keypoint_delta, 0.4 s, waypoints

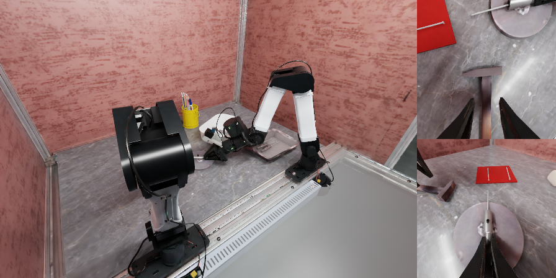R -10 538 674, -85 53 1, 1 1 100, 11. L -155 511 510, 10 91 39, 97 -1 -23, 43. Camera 561, 0 55 84, 100 0 0

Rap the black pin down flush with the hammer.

R500500500500500511500500489 L497522507504498503496496507
